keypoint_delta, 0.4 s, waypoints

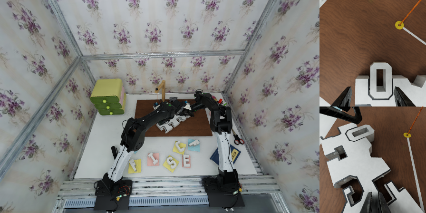R 150 812 601, -82 57 -8, -10 -1 99, 8. L -5 780 534, -29 86 43, 80 -3 60, 61. Camera 866, -1 77 64, 100 2 0

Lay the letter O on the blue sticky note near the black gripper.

R499503499503504494502504503 L500506510493497503486493497
